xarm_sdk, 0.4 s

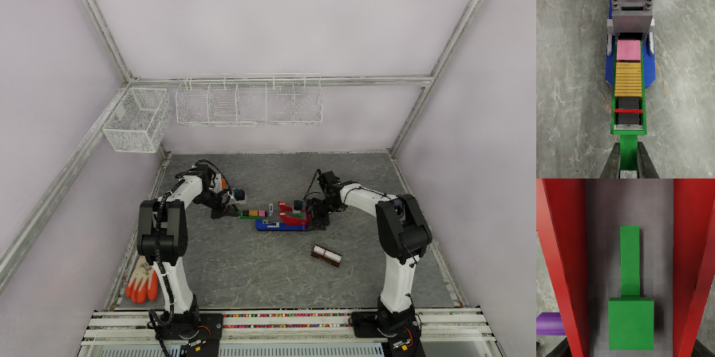R 355 -98 26, 0 50 -87, 100 -1 0, 72. L 362 181 83, 0 -64 -77, -100 1 0, 14. Camera -118 54 881, 63 0 -78, -1 -100 -1
right.set_servo_cartesian([355.3, -98.1, 25.7, -180.0, -29.8, 89.5])
right.set_gripper_position(669)
left.set_servo_cartesian([362.2, 181.1, 83.1, -179.8, -39.7, -90.5])
left.set_gripper_position(127)

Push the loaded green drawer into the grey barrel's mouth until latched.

right.set_servo_cartesian([355.3, -98.1, 25.7, -180.1, -29.8, 89.6])
right.set_gripper_position(295)
left.set_servo_cartesian([359.5, 175.9, 78.8, -180.0, -39.6, -90.4])
left.set_gripper_position(0)
